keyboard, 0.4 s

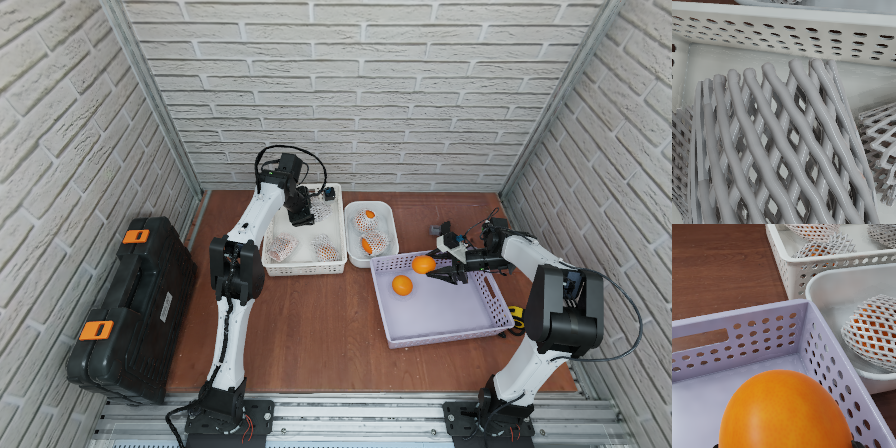R 264 761 474, -88 45 15, 16 -2 99, 52. L -83 767 665, 32 88 34, 22 28 -93, 64. Camera 897, 0 78 63, 100 0 0

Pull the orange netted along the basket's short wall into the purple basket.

R> d11 f1 s1 e1 l1 x4 L> d2 f1 w8 i1 q2 j1 x10
